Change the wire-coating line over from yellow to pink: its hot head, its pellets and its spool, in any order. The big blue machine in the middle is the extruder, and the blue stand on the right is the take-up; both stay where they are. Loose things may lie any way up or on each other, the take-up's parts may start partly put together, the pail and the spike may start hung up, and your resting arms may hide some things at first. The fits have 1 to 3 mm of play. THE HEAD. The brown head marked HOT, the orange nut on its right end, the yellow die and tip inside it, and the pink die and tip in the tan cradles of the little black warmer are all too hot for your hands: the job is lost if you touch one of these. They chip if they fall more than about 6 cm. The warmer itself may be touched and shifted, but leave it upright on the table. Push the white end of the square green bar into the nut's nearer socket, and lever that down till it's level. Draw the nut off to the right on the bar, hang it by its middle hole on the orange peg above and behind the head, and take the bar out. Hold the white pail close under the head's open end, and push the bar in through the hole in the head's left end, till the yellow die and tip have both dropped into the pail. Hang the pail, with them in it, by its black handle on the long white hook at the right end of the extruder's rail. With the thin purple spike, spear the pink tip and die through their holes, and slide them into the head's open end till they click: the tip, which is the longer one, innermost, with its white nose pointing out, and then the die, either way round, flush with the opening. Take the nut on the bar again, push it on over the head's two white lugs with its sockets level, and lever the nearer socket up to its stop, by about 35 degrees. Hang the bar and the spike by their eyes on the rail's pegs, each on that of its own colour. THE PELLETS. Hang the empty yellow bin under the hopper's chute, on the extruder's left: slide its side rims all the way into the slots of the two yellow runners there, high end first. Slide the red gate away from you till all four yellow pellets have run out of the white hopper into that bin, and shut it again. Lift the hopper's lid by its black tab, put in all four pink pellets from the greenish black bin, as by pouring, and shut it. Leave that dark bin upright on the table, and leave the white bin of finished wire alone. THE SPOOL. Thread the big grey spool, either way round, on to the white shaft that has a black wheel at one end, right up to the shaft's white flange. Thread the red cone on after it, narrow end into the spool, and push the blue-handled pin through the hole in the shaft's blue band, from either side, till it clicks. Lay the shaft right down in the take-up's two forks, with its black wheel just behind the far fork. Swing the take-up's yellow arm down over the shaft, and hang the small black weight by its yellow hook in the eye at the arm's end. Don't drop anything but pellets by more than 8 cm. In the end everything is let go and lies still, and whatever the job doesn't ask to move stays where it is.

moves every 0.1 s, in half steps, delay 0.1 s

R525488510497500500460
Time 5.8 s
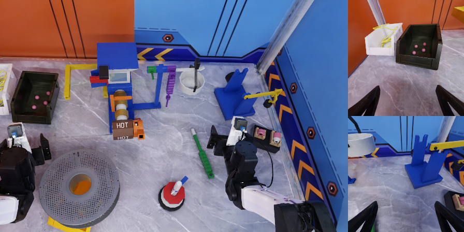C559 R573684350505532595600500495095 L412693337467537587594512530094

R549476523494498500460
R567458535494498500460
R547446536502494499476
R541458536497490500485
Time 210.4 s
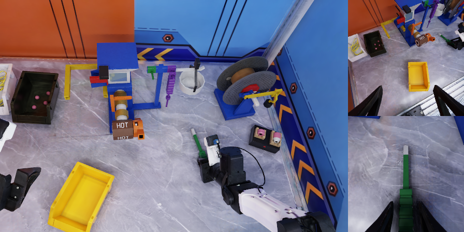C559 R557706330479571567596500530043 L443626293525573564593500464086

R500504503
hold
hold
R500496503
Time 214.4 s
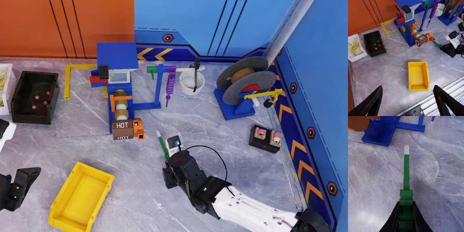C559 R524697322474572564593501537020 L443626293525573564593500464086

R497504505503508497490
R505510506503508497490
R505514506503506497490
R505514503
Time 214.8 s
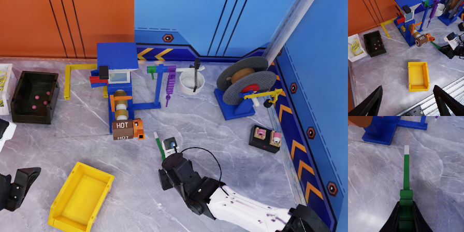C559 R523699322475572564594501535020 L443626293525573564593500464086

R507518502
R510522499
R511524498
R510520496
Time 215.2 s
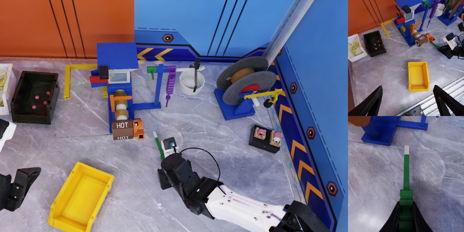C559 R523700323475572565594502535020 L443626293525573564593500464086

R510512499
R511508498
R512510495
R512510495500502494490
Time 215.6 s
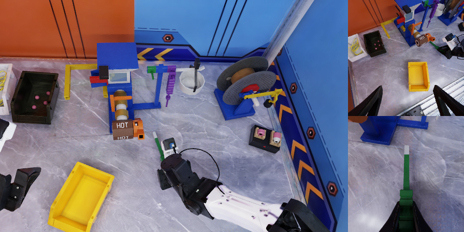C559 R522701323474572565594502535020 L443626293525573564593500464086

R513512497500502494490
R510510496
R506506498
R504502499
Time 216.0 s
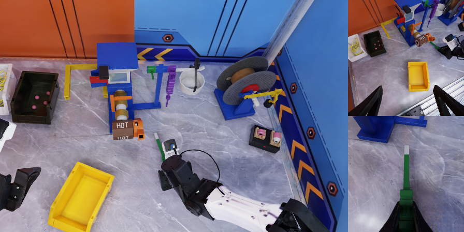C559 R524702322476572565594500534020 L443626293525573564593500464086

hold
hold
R500506500
R500512500
R500514500
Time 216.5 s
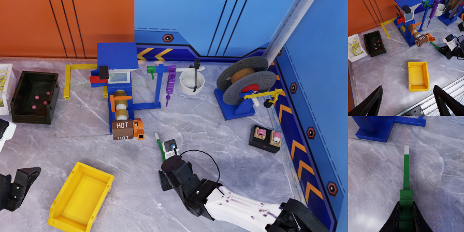C559 R524703322477572565594500534020 L443626293525573564593500464086

R498516501499498498490
R498514504
R498512504
R498512504
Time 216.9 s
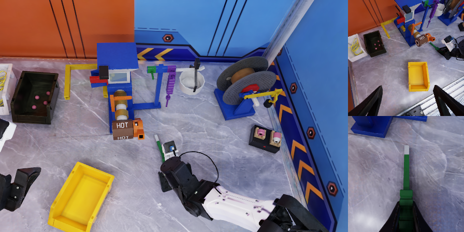C559 R524705322477573565594499534020 L443626293525573564593500464086

R498514501
R497512503
R498514501
R500518500
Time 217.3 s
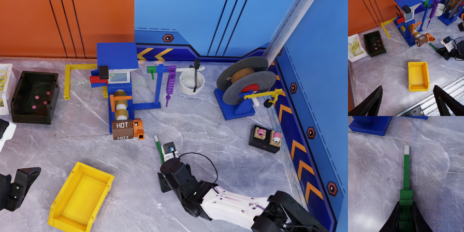C559 R524707323477572566594500534020 L443626293525573564593500464086

R503520497
R506522495496498495490
R508522491493498495490
R500500500500500500490
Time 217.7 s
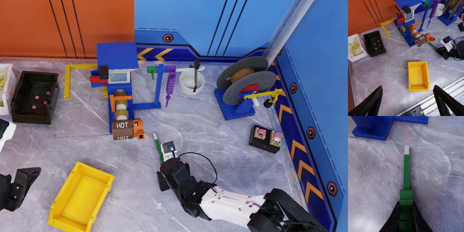C559 R523706324475569568594500534020 L443626293525573564593500464086

R500500500
hold
hold
R500502500500500500524
R500500500500500500524
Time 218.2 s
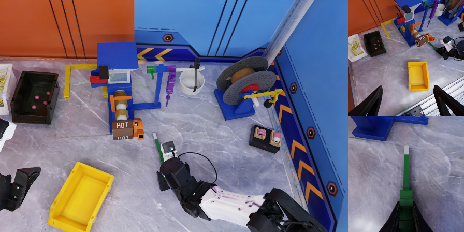C559 R523706324475569568594500534025 L443626293525573564593500464086

R500502500500500500518
R500504497
R500504497
R502504499
R503504497
R500502497
R502502499
hold
R504476486 L522520504507494499460
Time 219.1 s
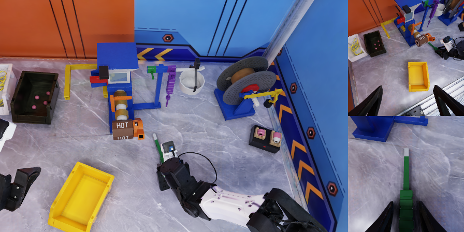C559 R523706324475569568594500534043 L443626293525573564593500464086

R507450475500502500500 L546538510513488497460
R509432471 L554546514515482495479
R521424482503508503500 L546540532517470496500
R534430494500512500500 L539530543520464493500
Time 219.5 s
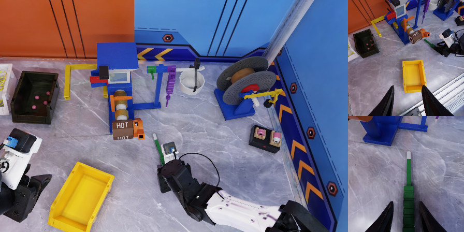C559 R523698321474567569594501534043 L453635291526572564592501461047

R542430503498514501500 L543540547517462496500
R529440506498512501500 L530526540515468495500
R540442513497514500500 L533526538515468495500
R550446515496512498500 L537530534517470496500
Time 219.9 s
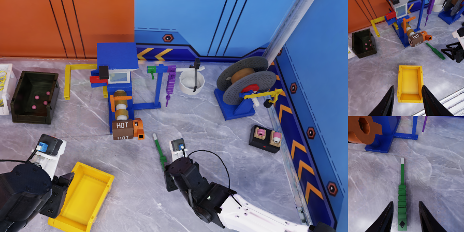C559 R528691321477568570595501530043 L461642296519570569596503471047

R561440519496514498500 L547542530517472498500
R564430519496514501500 L549546529519472497500
R560428517494512500500 L549544532520468496500
R557434514494512500500 L545538530519470494500
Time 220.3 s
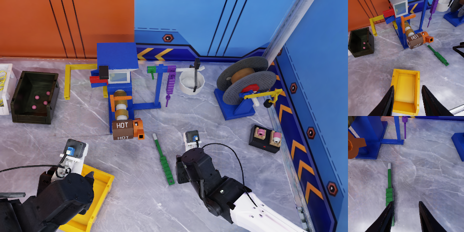C559 R539683325485568571598501519043 L471652298512567573598506479047

R559438513493512498500 L547538530522470494500
R563440512493512498500 L548542528522470494500
R559442510493510498500 L545540525520472496500
R560440511494512500500 L549536526522472494500
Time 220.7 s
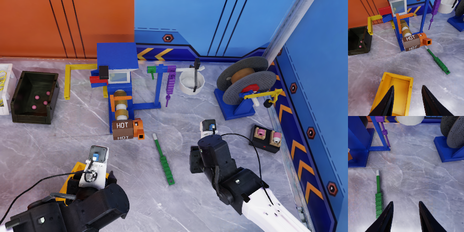C559 R549675328494570571600500509043 L481660301506563578599506488047

R560440511494512500500 L552532529522472492500
R555444511494510500500 L549524526522474492500
R554442514493510501500 L552522526522474492500
R554444514492510499500 L558516527523474490500
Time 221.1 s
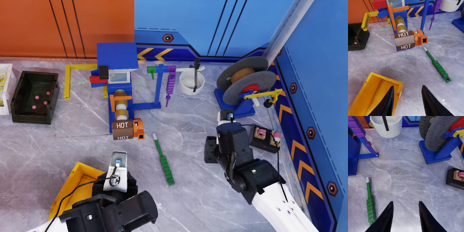C559 R559668331501572570600499500043 L490669303499559581600505497047

R554450514492512499500 L556514525523476490500
R532466504493506501500 L554526522523476496500
R513482497 L550532521521476500500
R499488493496496501500 L545530519520476501500
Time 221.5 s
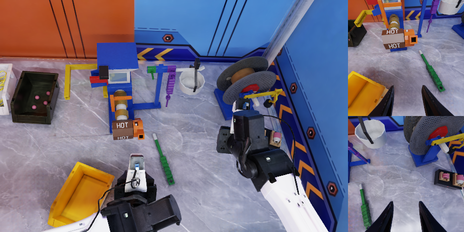C559 R566663334506574567600498493043 L502676306493554584600502507047

R499486496 L543536519520476504500
R499482498 L537538518518476506500
R497480500 L533536517518478508500
R498482501 L530542516518480511500
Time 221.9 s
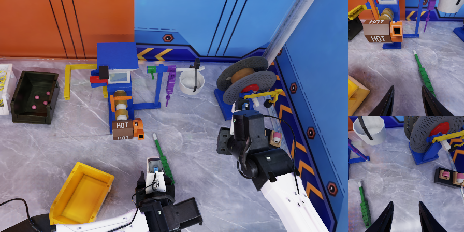C559 R566663333505575566600498494043 L512685310487550586599499516047

R500488500 L530540516516480513500
R502496499 L529538515516480513500
L511522509513484515500
L500516506512486516500
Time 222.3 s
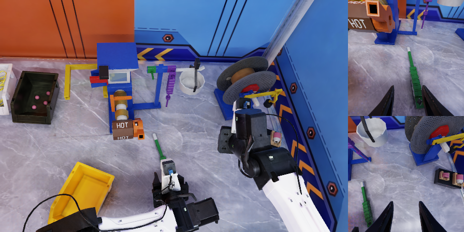C559 R566662333504575566600499495043 L521693313480547586597496524047

L495510504512488516500
R500496500 L502512506512490516500
L497516503511492519500
L491516502510494521500
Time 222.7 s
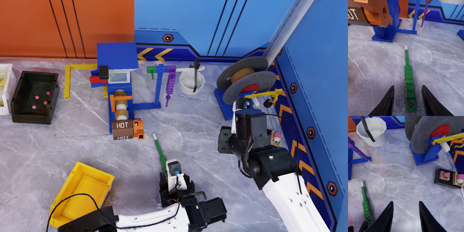C559 R566662333504575566600499495043 L525696314477546586596494529047

L490510501508494522500
L490504501509494519500
L491504502509496519500
L487506500508496522500
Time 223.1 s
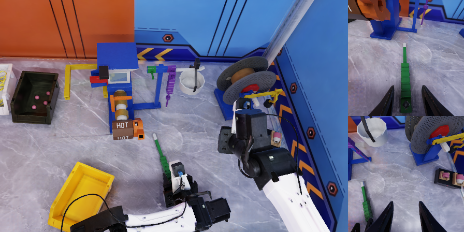C559 R566662333504574567600499495043 L527698315474545586595494532047

L487506500508496522500
L485502497508498522500
L479498497508498522500
L478494496507500520500
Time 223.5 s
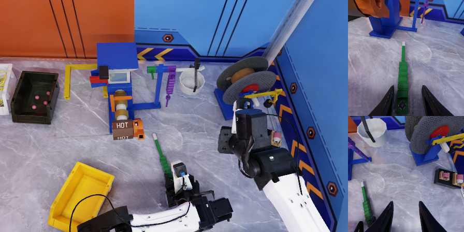C559 R566661333504574567600499495043 L528700315472544585594494533047

L479494497507500520500
L482494497507500520500
L483496496506500519500
L487498498503500516500
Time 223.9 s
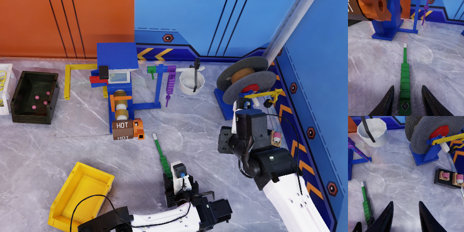C559 R566661333504574567600499495043 L527699315470541586594498533047

L490498498501500510500
L496496501
hold
hold
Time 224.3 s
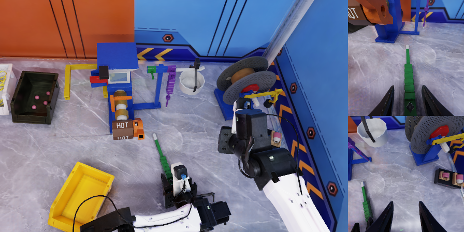C559 R566661333504574567600499495043 L525699314468539587594503533047

hold
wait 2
L495512515
L490520528502498499500
L488526532
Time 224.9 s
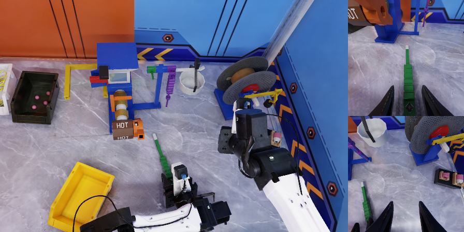C559 R566661333504574567600499495043 L526700315469539587594502533047

L485524534
L488518529
L494514521
L497510518
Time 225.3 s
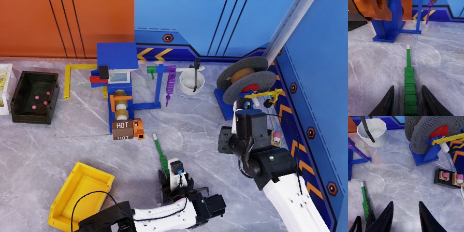C559 R566661333504574567600499495043 L523703319468539586594502534046

L497510518
L496510520
L493510522
L494510518
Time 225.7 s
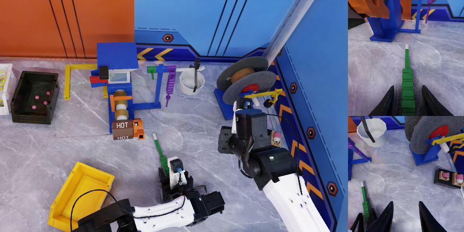C559 R566661333504574567600499495043 L524704322469539587594501534046

L493508514
L495504507
L495506504
L494504502
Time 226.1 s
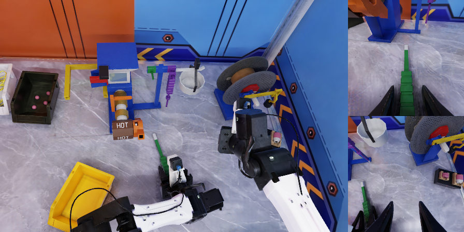C559 R566661333504574567600499495043 L524705323469539587594501534046

L494504502
L494502502
L498498504
L498496504
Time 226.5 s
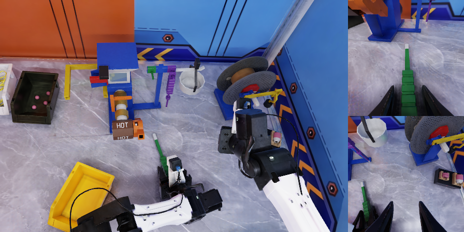C559 R566661333504574567600499495043 L523706323468539587594502533046

L500496503
L500496500
L502494499
L502494499
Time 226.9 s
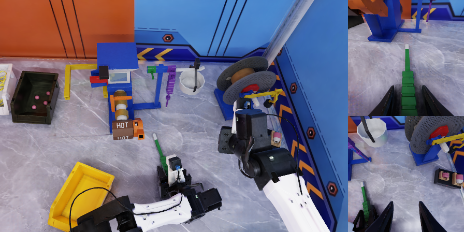C559 R566661333504574567600499495043 L523706323468538587594502533046

L500494500
L500494500
L500494500
L502496499
L500494500
L500494500
L500496500
L500494500
L502494499
L502494499
L502494499
L503494500
L502496499
L502496499
L500498500
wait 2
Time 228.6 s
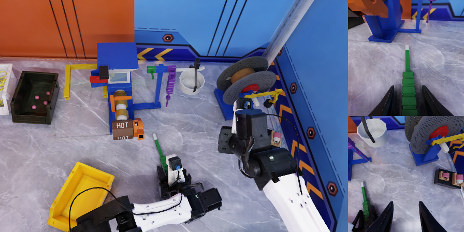C559 R566661333504574567600499495043 L523706323468538587594502533046

hold
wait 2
L502502499502500499462
L502500499502500499462
L500502500502500499481
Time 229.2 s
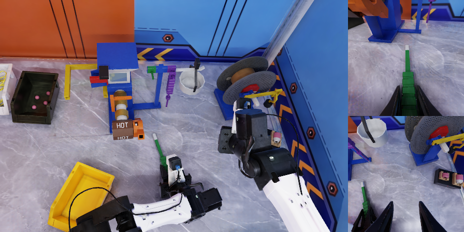C559 R566661333504574567600499495043 L523705323468538587594502533020

L498502501500500500490
L501502502500500500490
L500502500500500500490
hold
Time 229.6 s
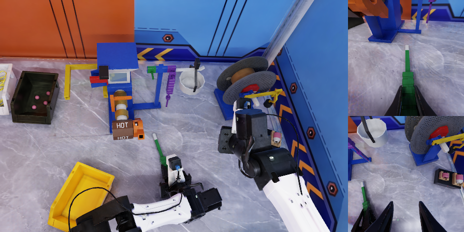C559 R566661333504574567600499495043 L523705323469538587594502533020

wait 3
L504460499
L507420496499502498490
L508398464489510499490
L509384434478518496490
L506382413471522494490
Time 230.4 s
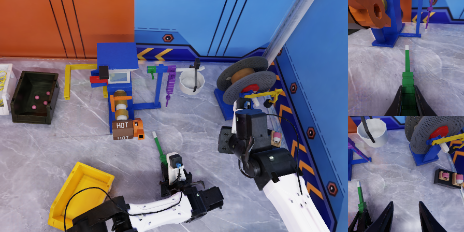C559 R566661333504574567600499495043 L523691319473541587595500530020

L500396402465526496490
L497404410462524496490
L492404417461522497490
L482406421459520498490
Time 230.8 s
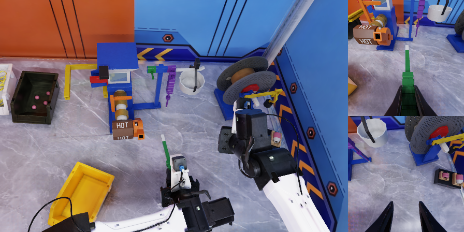C559 R566661333504574567600499495043 L524674307484552584598498520020

L472400421459518498490
L445404434457512500490
L423410448457508503490
L414430474457502505490
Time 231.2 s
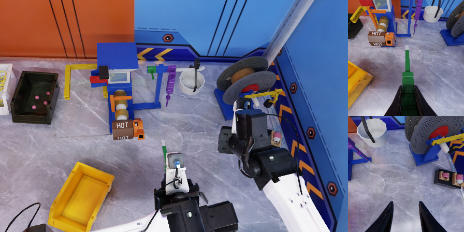C559 R566661333504574567600499495043 L518656298492565576599496514020

L415448494456500507490
L443478507463500506490
L470504505468504506490
L494516500474508504490
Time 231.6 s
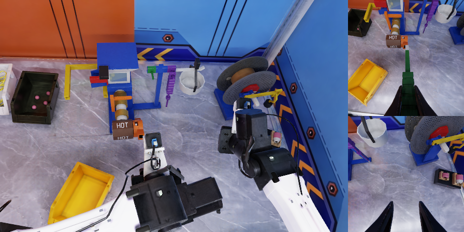C559 R566661333504574567600499495043 L506649301488575565598501518020

L506514500477508501490
L510510505480506499490
L509512511482504497490
L511520509482504500490
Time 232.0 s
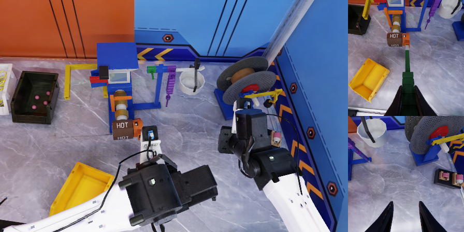C559 R566661333504574567600499495043 L505647302490578562599500516020

L513526502484504503490
L517526498486506502490
L517526496489504502490
L519524497490504501490
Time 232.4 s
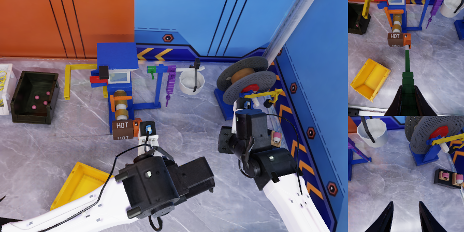C559 R566661333504574567600499495043 L505648302490580560599501516020

L517524498490504501490
L517524498490504501490
L516520500493502501490
L513512500
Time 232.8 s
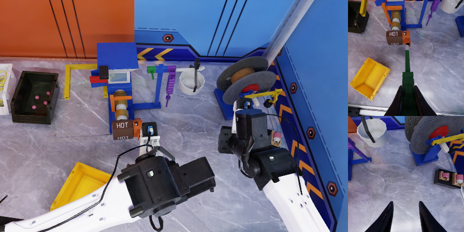C559 R566661333504574567600499495043 L506651302489582557599503514020

L507502499
L503496500
L500494500
L500494500
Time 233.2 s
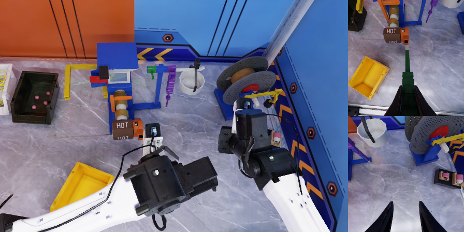C559 R566661333504574567600499495043 L507651302490582556599503514020

L500496500
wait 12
L494498508497500497490
L491500513493500495490
L487500516492500494490
L488500513489502494490
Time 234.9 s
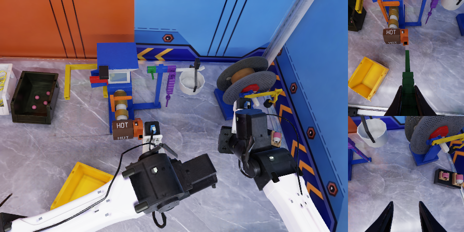C559 R566661333504574567600499495043 L506651304490583556599501516020

L492504509490504495490
L498508507493504495490
L498512507495504497490
L500510503496504498490
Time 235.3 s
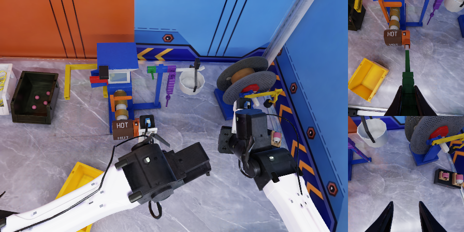C559 R566661333504574567600499495043 L505652306491584554599500516020

L501504502
hold
hold
hold
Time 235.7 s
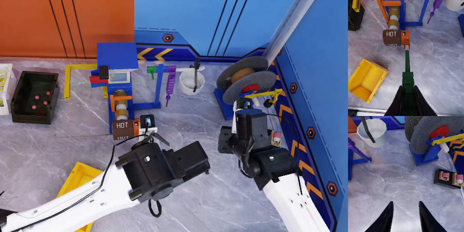C559 R566661333504574567600499495043 L505652307492584554599500515020

L499500496
L499500496
hold
hold
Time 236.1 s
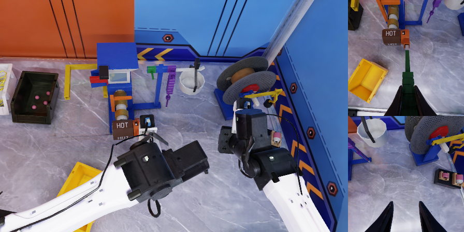C559 R566661333504574567600499495043 L505652307493585553599499515020

hold
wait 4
L498502504
L497504508
L498506513
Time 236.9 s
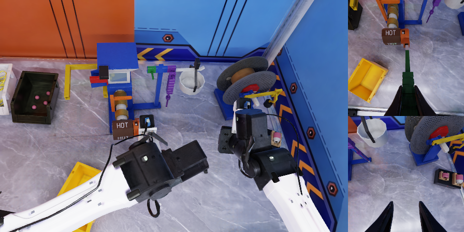C559 R566661333504574567600499495043 L505653307493585552599499514020

L499506514
L499506514
L500508513
L500506513
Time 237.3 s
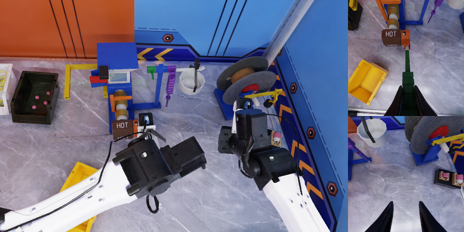C559 R566661333504574567600499495043 L504654309492585552599500515020

L500504513
L502506514
L500506513
L500506513
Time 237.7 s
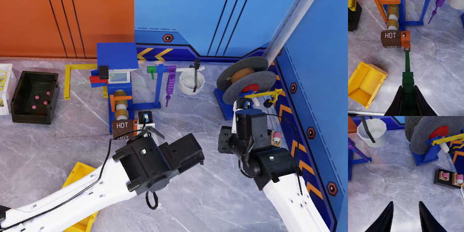C559 R566661333504574567600499495043 L504656311492585552599500515020

L500506513
L502506511
L502502509
L501500504
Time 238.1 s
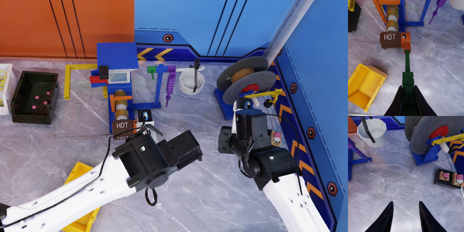C559 R566661333504574567600499495043 L504657313493585552599500515020

hold
hold
hold
hold
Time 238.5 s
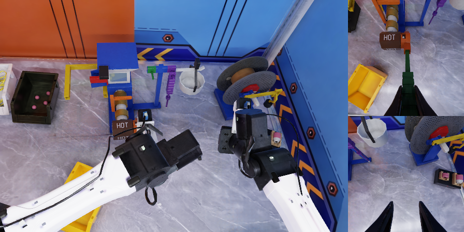C559 R566661333504574567600499495043 L504657313493585552599500514020

L505514490515500503490
L509530479530500504490
L509544477543498507490
L514550480549496508490
L515552484552494505490
